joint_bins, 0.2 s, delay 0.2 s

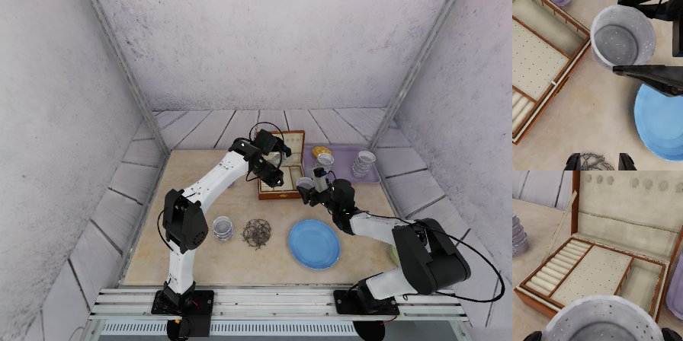R joints 17 85 33 34 -14 -3, 392 -145 159, 81 49 -32, 51 -86 -2, 76. L joints -36 114 113 -60 20 9, 360 -26 221, 16 -53 -83, -79 -58 22, 26. Camera -121 50 851, 65 1 -76, 0 -100 -1

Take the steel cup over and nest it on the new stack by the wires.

142 127 125 130 136 130 179 127 129 129 127 128 128 72
